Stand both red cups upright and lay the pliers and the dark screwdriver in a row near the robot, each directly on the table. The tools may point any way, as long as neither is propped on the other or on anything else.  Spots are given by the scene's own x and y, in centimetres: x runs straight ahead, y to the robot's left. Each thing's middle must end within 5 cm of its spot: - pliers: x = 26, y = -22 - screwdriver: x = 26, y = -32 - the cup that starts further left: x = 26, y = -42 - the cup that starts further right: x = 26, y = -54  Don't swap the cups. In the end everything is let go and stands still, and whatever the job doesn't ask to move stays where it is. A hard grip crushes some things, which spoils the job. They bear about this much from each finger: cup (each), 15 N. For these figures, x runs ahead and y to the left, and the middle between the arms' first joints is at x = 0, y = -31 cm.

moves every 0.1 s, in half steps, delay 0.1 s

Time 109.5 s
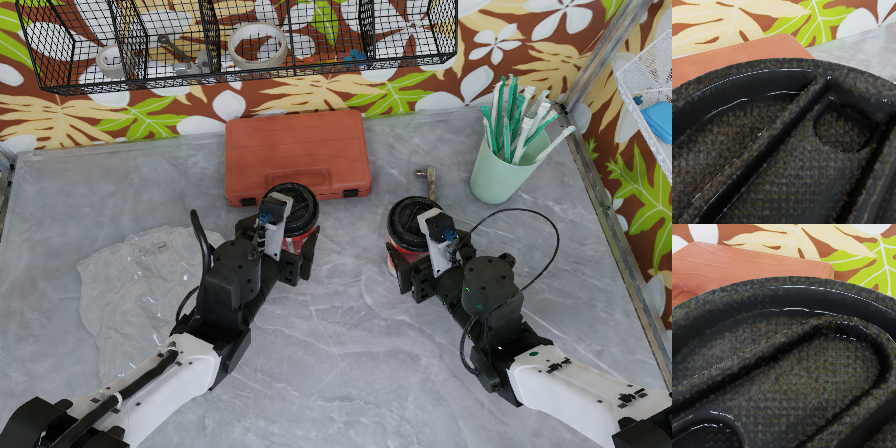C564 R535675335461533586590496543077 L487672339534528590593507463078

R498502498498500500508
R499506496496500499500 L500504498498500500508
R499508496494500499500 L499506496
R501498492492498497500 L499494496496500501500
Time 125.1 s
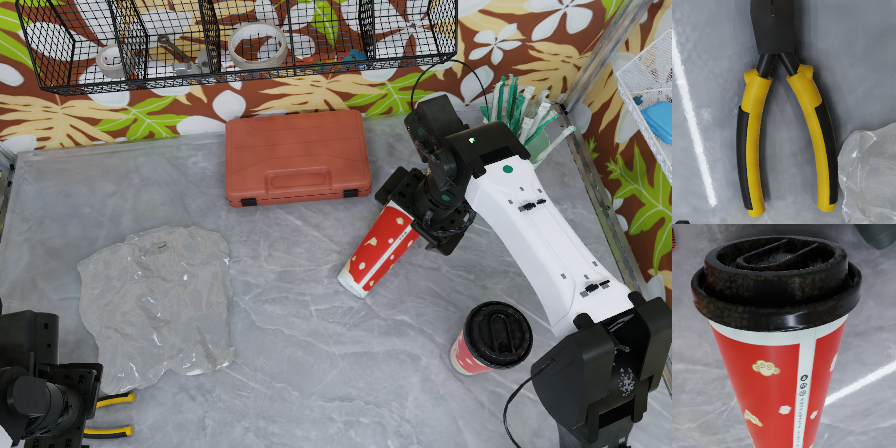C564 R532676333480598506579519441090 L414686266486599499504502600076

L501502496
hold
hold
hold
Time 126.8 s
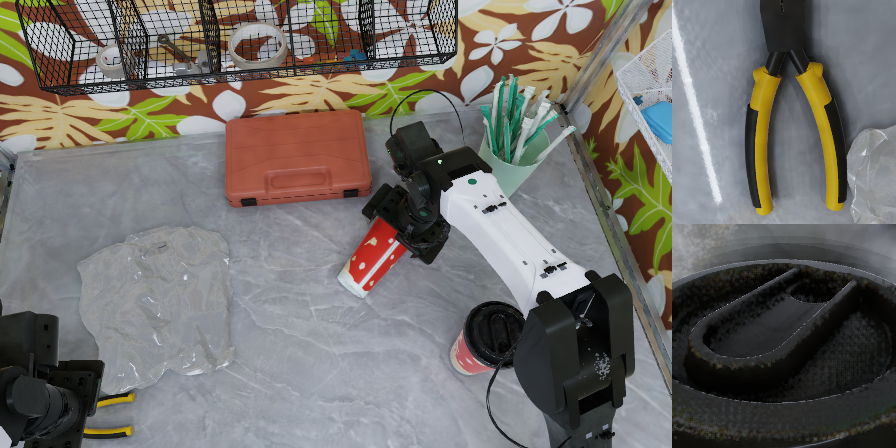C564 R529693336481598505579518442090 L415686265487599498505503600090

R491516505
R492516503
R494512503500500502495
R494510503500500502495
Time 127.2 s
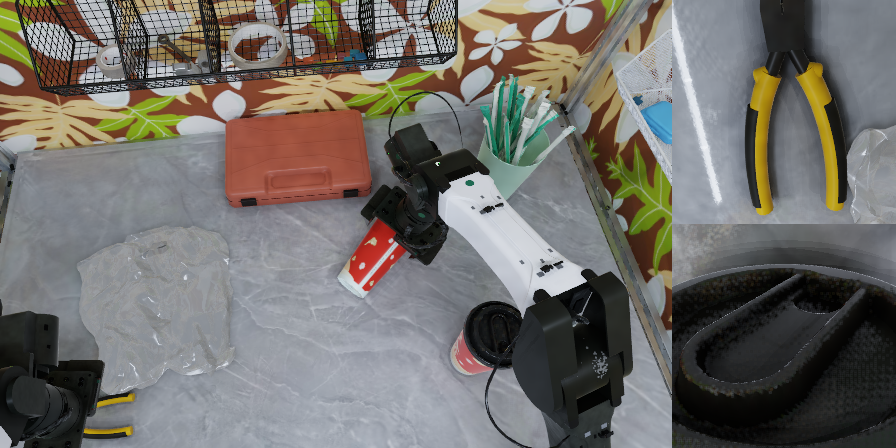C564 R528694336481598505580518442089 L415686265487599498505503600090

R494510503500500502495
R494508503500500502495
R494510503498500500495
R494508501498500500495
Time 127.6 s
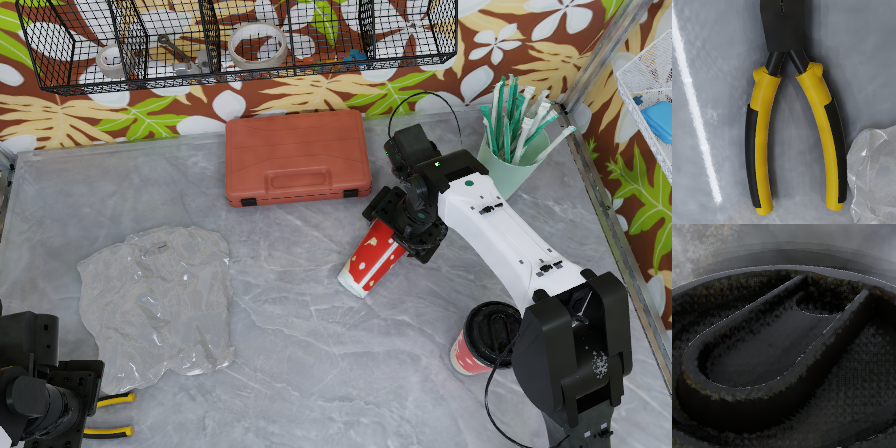C564 R528695336481598505579518442082 L415686265487599498505503600090

R496504501500498502495
R498494502502500502495
R499490504502500502495
R500492502
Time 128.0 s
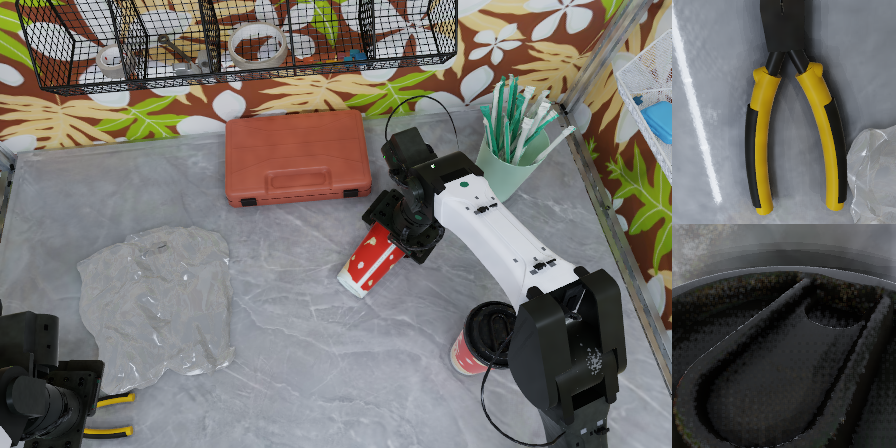C564 R528697336481598504579518442076 L415686265487599498505503600090

R500492502
R500492502
R502490496498500500508
R505490493
R508470487494500497500
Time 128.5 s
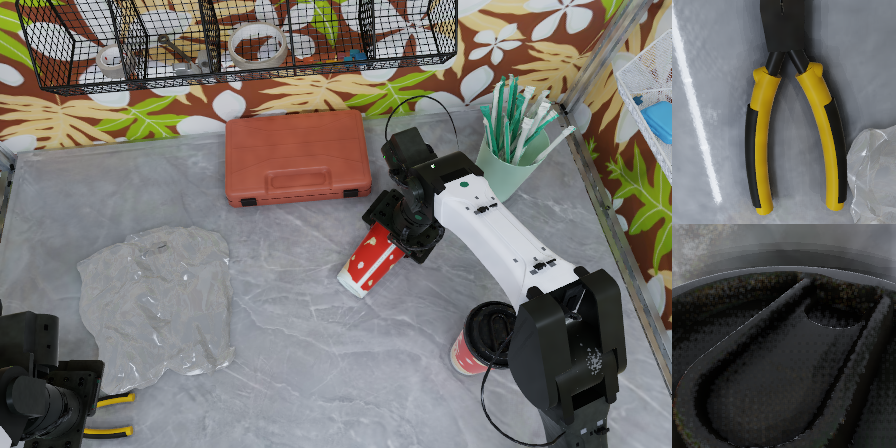C564 R528697336481598504579518442076 L415686265487599498505503600090

R508454485492500497500
R508450485494500497500
R505452495
R502462496500500500500
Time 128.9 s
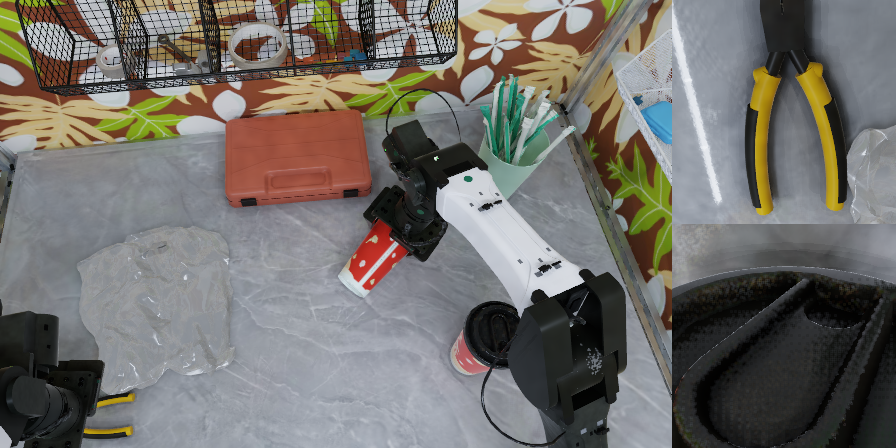C564 R528692335482598502580515442076 L415686265487599498505503600090

R500460502
R499466506504500502500
R499466508
R499472506504500501500
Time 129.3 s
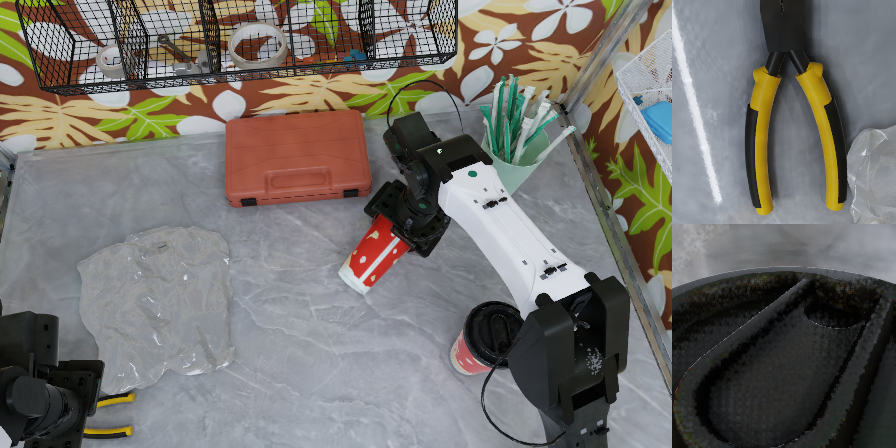C564 R528688335482598502580516442076 L415686265487599498505503600090

R499470506506500503500
R499474506
R499478506
R499478506
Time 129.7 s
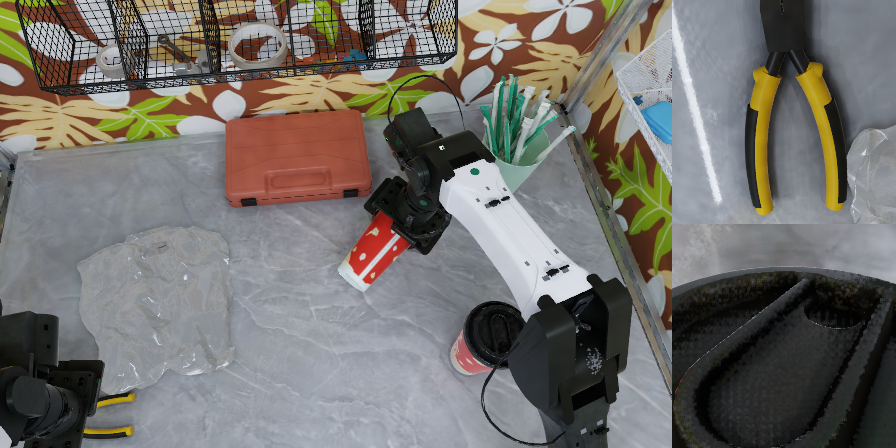C564 R528686335482598503580516442076 L415686265487599498505503600090

R499482506
R500486502
R500486502
R499486504
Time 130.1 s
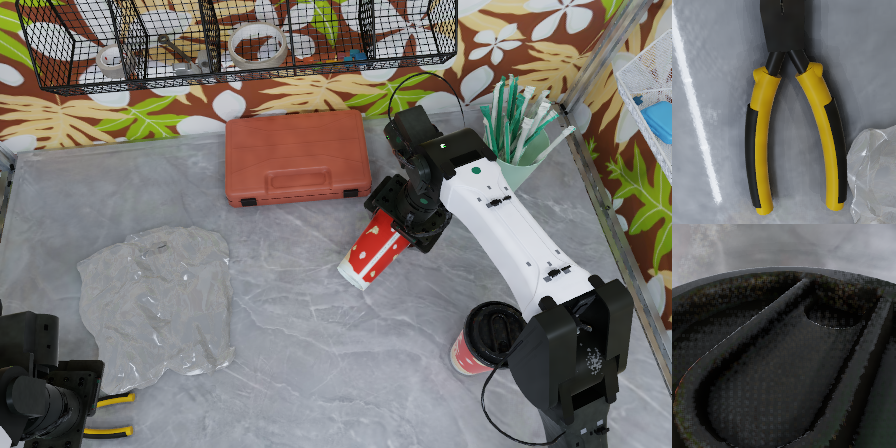C564 R528685335482598503580517442076 L415686265487599498505503600090

R499488504
R499490504
R502494502
R502494500
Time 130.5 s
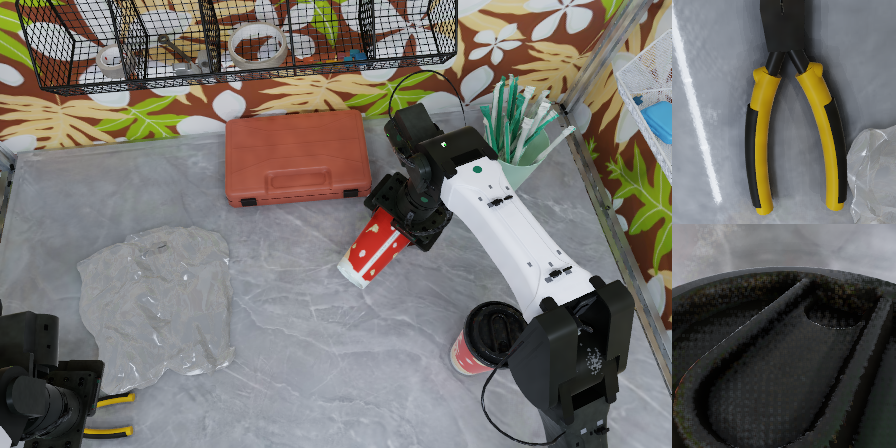C564 R528684336481598504579517442076 L415686265487599498505503600090

R500496500
R500496500
R500496500
R502496500
R500496500
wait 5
R494484487513498494500 L500500500500498500495
R489472472526496485500 L500500500500498500495
R485456462537494479500 L500500500500498500495
R474438466549492478500 L500500500500498500495
R472436480557492479500 L500500500500500502495
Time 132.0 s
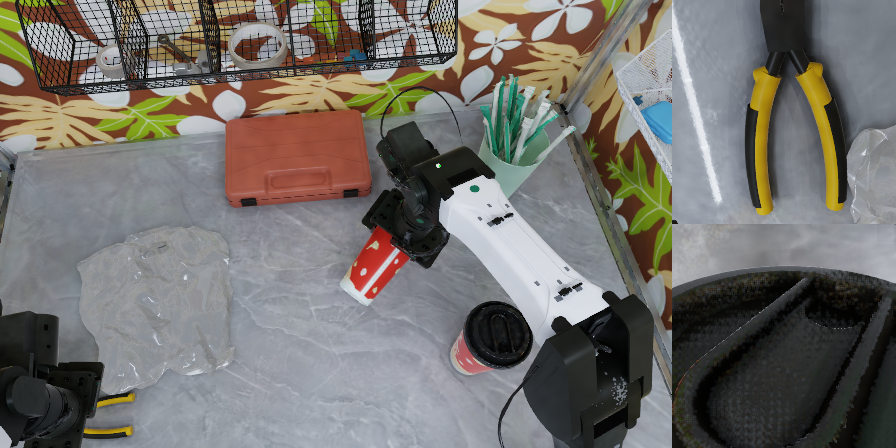C564 R527682328488599509583515446076 L415686265487599498505503600084

R484450486557494477500 L500500500500500500495
R495464489558496475500 L500500500500498500495
R501472492558494475500 L500500500500498500495
R503476492559494477500 L500500500500500500495
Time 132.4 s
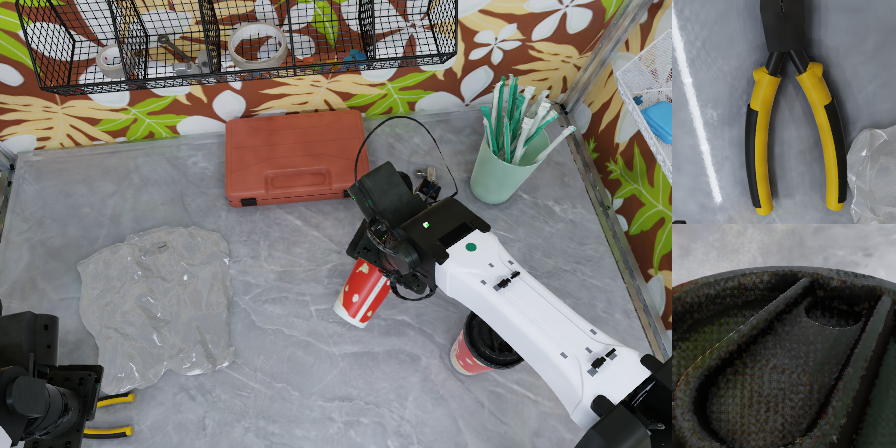C564 R525677320497595530589517457076 L415686265487599498505503600077

R501472496561492478500 L500500500500500500495
R498470498565490480500 L500500500500500500495
R498466498567490480500 L500500500500500500495
R499464494569492483500 L500500500500500500495
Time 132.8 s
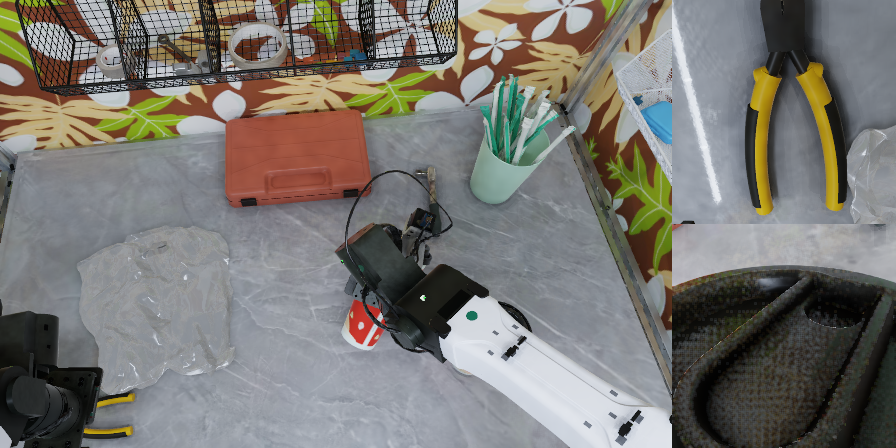C564 R526677313503587550594515469076 L415686265487599498505503600071

R499460494571494485500 L500500500500500500495
R497456492572498487500 L500500500500500500495
R497454490574502491500 L500500500500500500495
R498448484575506494500 L500500500500500500495
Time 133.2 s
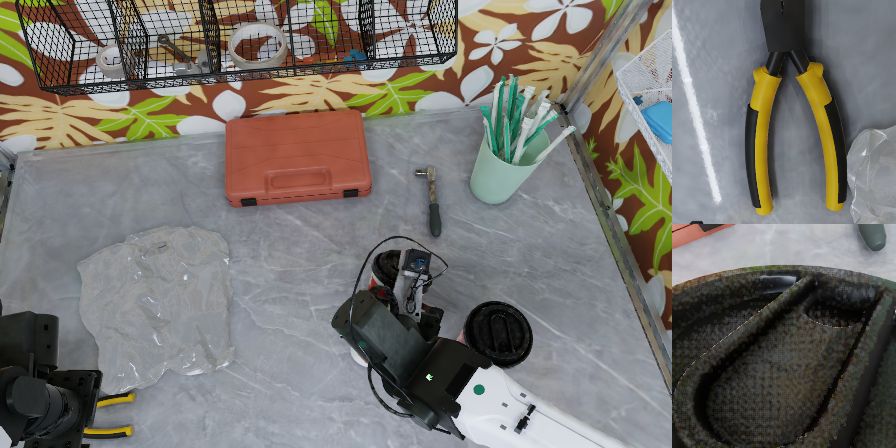C564 R526678306504572569597512481076 L415686265487599498505503600064

R501444478575508494500 L500500500500500500495
R506436472574508491500 L500500500500500500495
R513436465570508487500 L500500500500500500495
R519438460565508482500 L500500500500500500495
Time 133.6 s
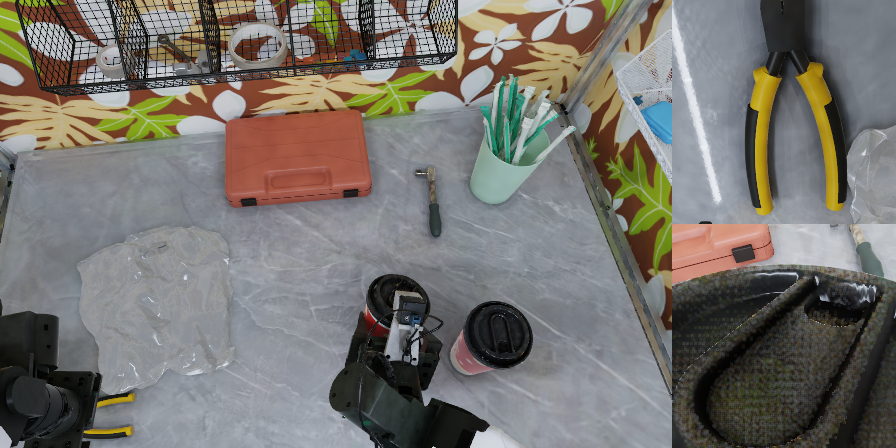C564 R525677299503550586599509491076 L415686265487599498505503600057

R523440461559508481500 L500500500500500502495
R524444471548512486500 L500500500500500500495
R525458481539514493500 L500500500500500500495
R524472489530516500500 L500500500500500500495
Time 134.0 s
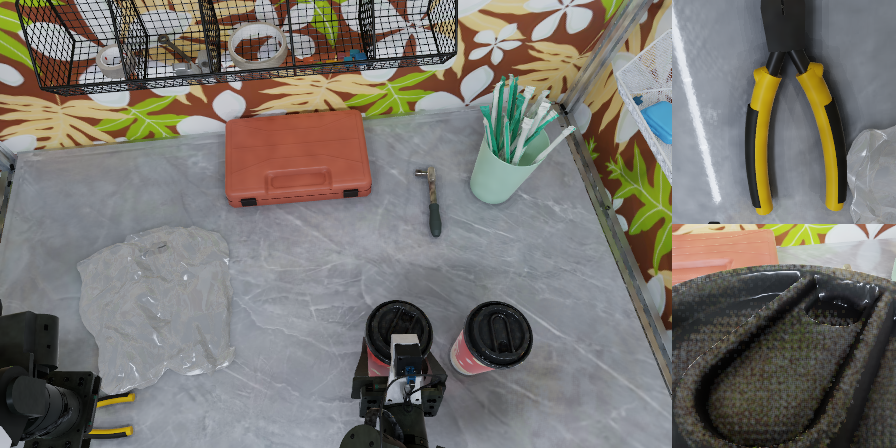C564 R527674292502531595600498498076 L415686265487599498504503600050

R523486491524514501500
R521492491520514501500
R517498492518512500500
R517502494514512500500
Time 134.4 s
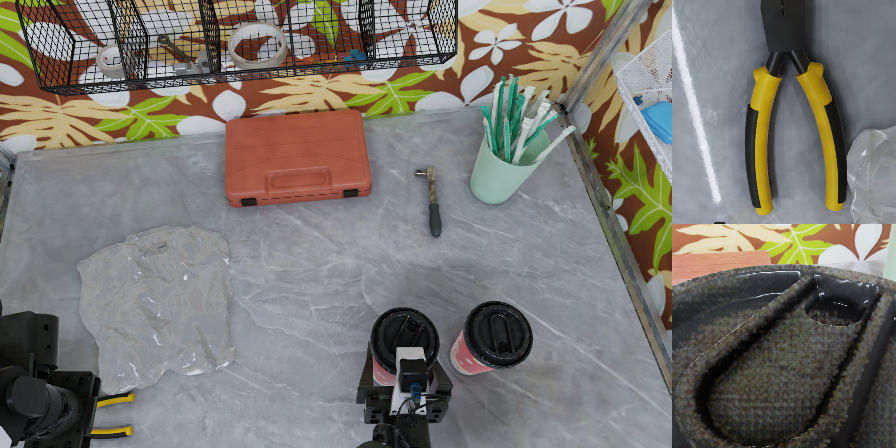C564 R528673290503524597600498497076 L415686265487599498504503600046

R517506496512512502500
R517506496512512502500
R517506496512512502500
R515502496510512501500
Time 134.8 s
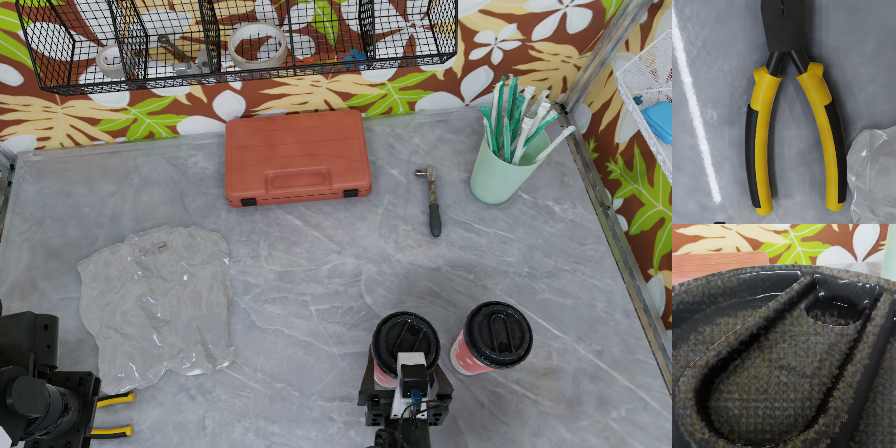C564 R529675289504523597600497497076 L415686265487599498504503600046

R514496498510512501500
R512492500510512503500
R512492500510512503500
R512494500510512503500
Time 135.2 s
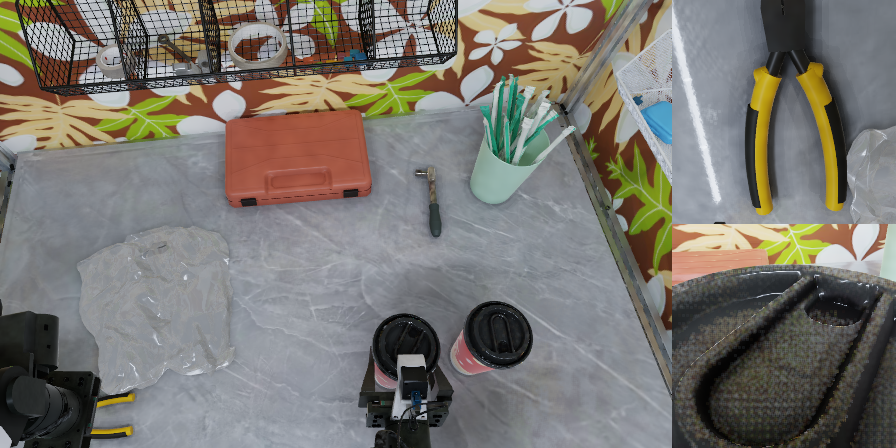C564 R529676289504523597600497497076 L415686265487599498504503600046

R512494500510510503500
R510494499508508503500
R508494499506506503500
R506496501
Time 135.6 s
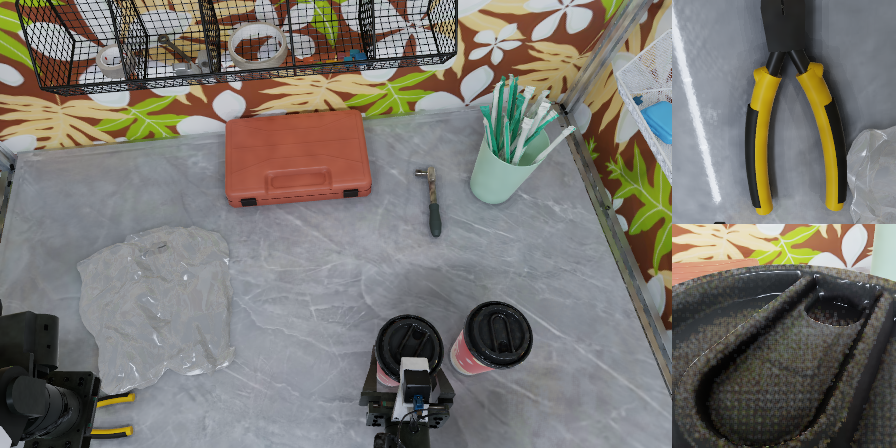C564 R530675289507519598600498493076 L415686265487599498504503600046

hold
R502504500
R500506500
R500504500
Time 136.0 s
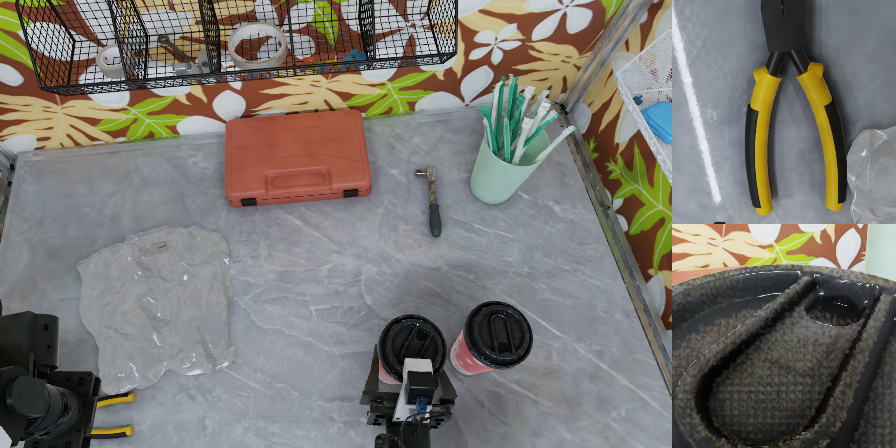C564 R531674289509518598600500491076 L415686265487599498504503600046

hold
hold
hold
R500502500498498498515
R500502500498498498515
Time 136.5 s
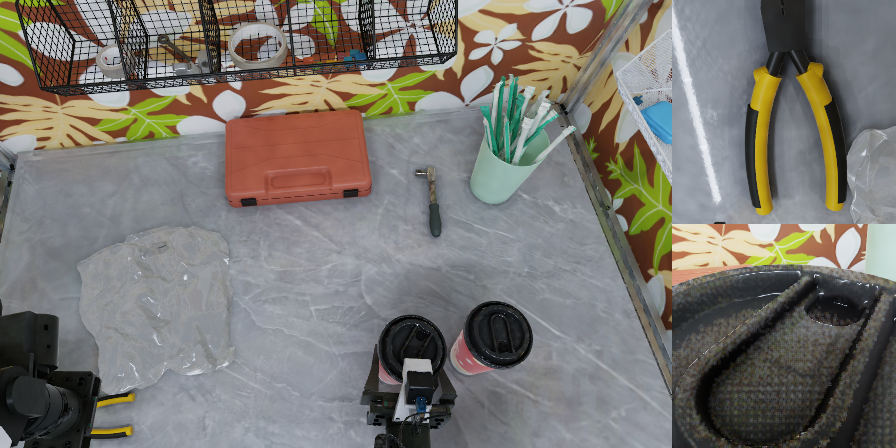C564 R531674289509518598600500491079 L415686265487599498504503600046

R500502500498498498509
hold
hold
hold
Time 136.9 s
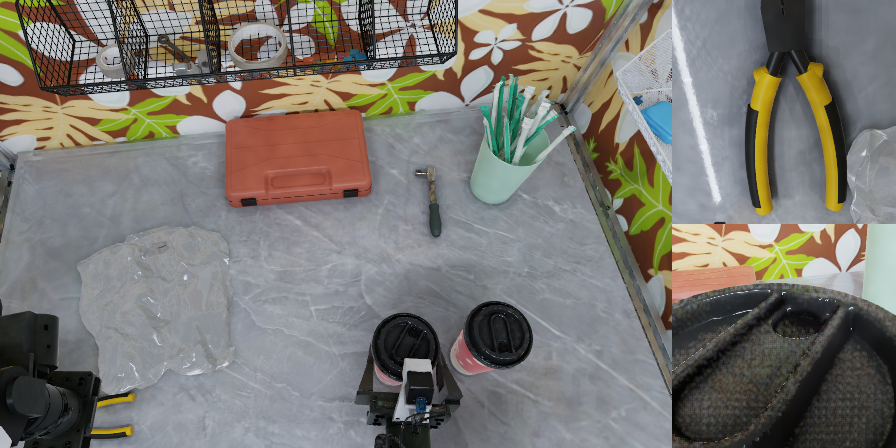C564 R531674289509518598600499491090 L415686265487599498504503600046

R510510485497502494500
R518516468495504491500
R516512458495502491500
R512504455497502494500
R512494457493498493500
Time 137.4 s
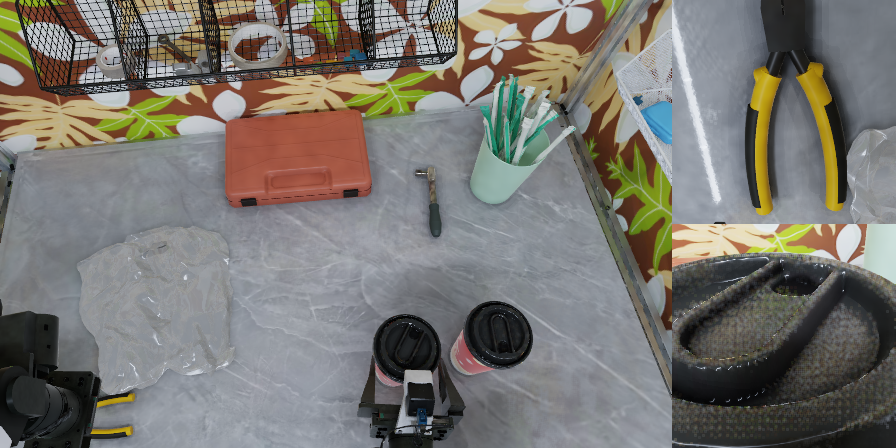C564 R531676285508520598600497493090 L415686265487599498504503600046

R514488457489494493500
R518472456481486493500
R516464454471478494500
R514452453464470497500
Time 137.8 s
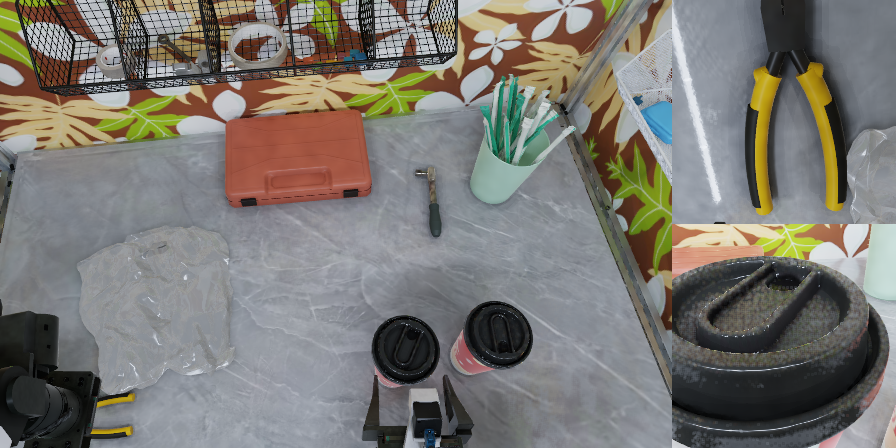C564 R532672278502525597600496499090 L415686265487599498504503600046

R510448455460464499500
R509446461458460499500
R505444464456456496500
R506444485454456494495
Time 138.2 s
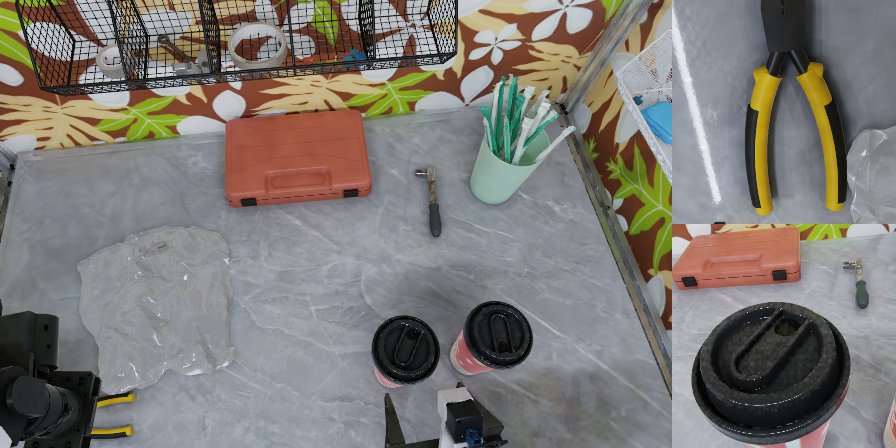C564 R533660273483540590599508515090 L415686265487599498504503600046

R507446505453458492495
R512462530459470487495
R507476541466478482495
R502496549471488476495
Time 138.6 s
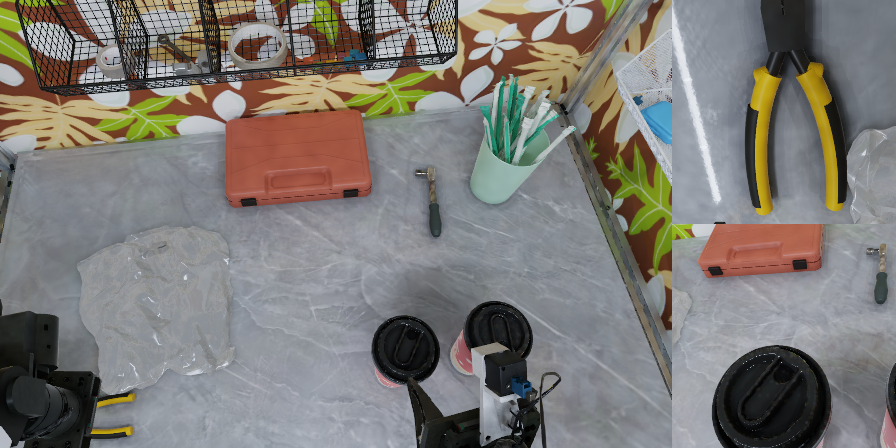C564 R538647277473553580596515522084 L415686265487599498504503600046

R503504557475496473495
R506508563479502473495
R511504570483506476495
R513504574485508478495
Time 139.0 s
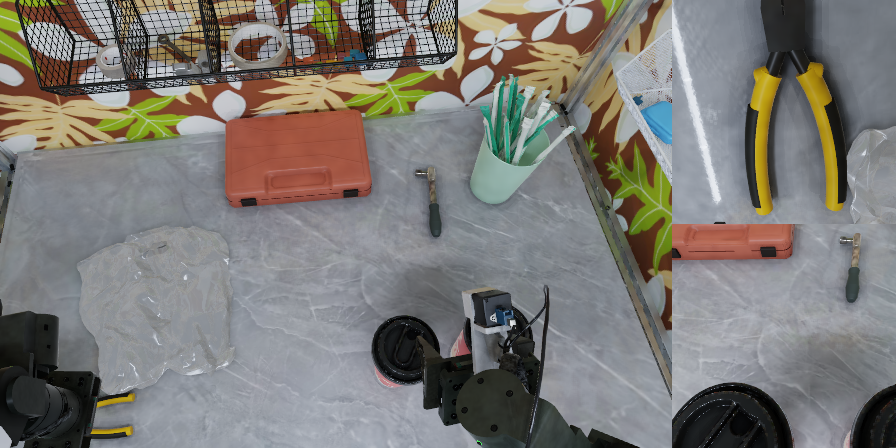C564 R541647289486565574599503516077 L415686265487599498504503600046

R512502576486508480495
R510508580488508484495
R508514582490506485495
R506522581489506489495
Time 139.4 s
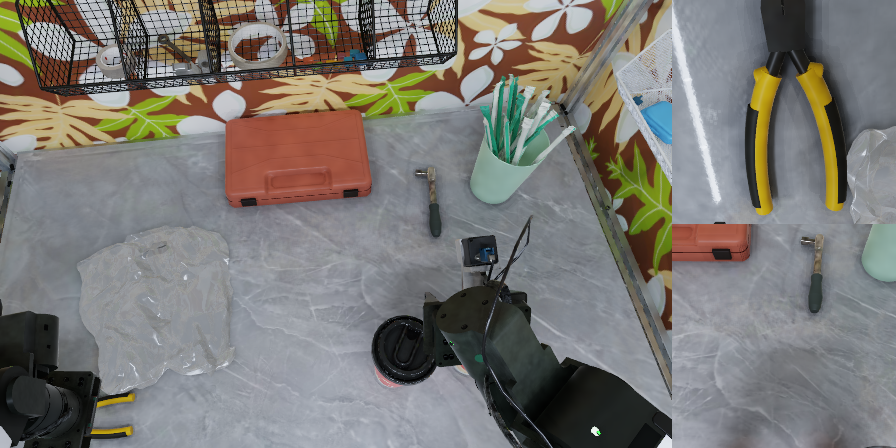C564 R545649301500571570599492508070 L415686265487599498504503600046

R501522585493504493495
R497524586496504499495
R495526588500502502495
R491532588501502506495
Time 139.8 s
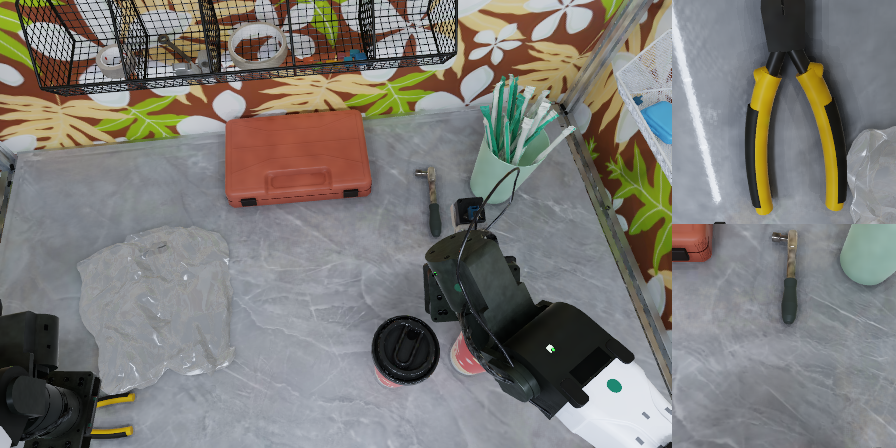C564 R548655313509575566599485503063 L415686265487599498504503600046

R490534590503500508495
R489540587506500513495
R487544585508498515495
R484550581508496517495
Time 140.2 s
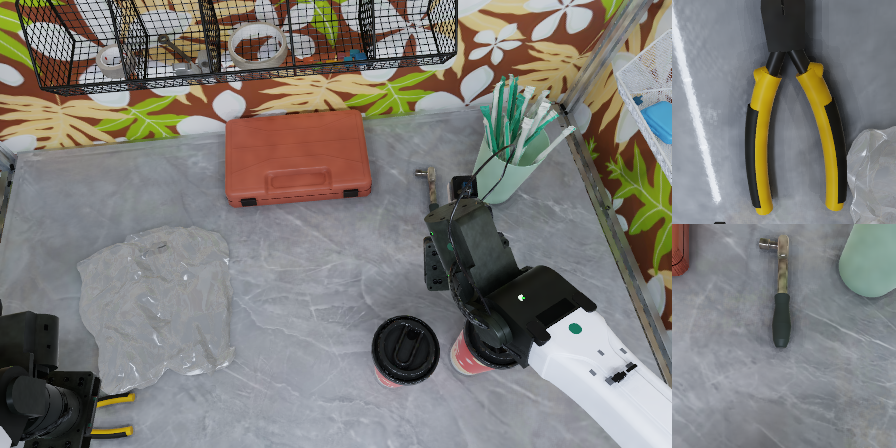C564 R550663325511576565599486500055 L415686265487599498504503600046

R486562575506496517495
R485550551504496515495
R488552543502496514495
R487546541504496515495
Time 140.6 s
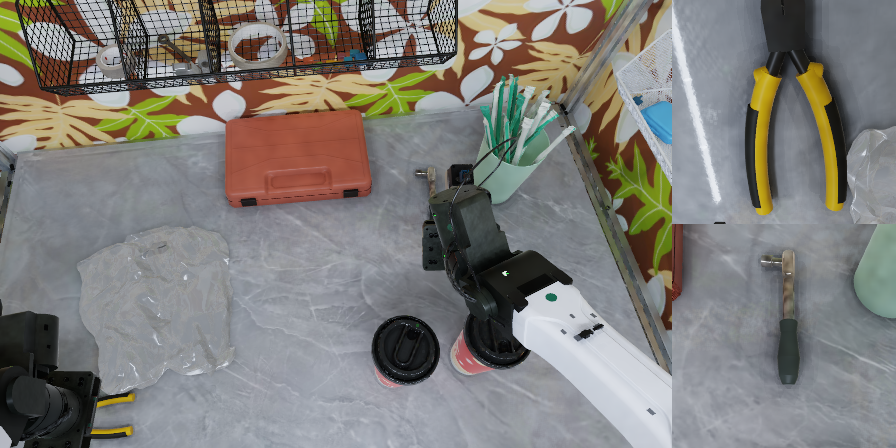C564 R550671334508575566600491499048 L415686265487599498504503600046

R490548543502496512500
R492544531501496510500
R493538523499496508500
R496534518497498506500
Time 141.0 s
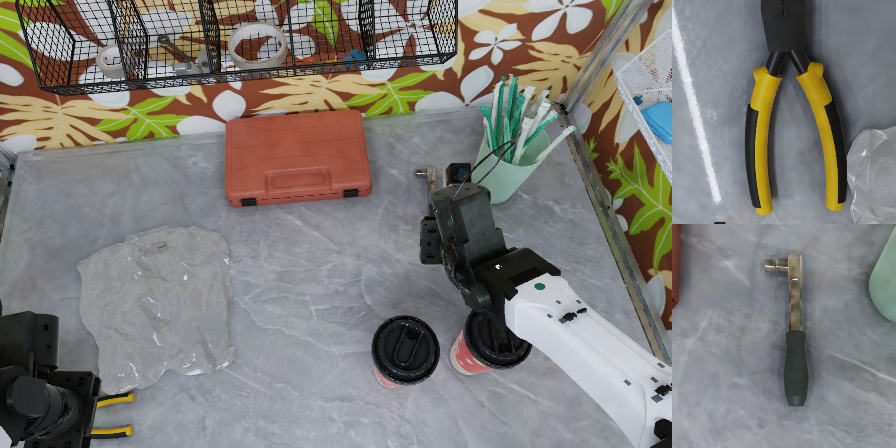C564 R550677338505574567600494499045 L415686265487599498504503600046

R498536518495498505500
R498540514494498503500
R498536514496498503500
R496530512
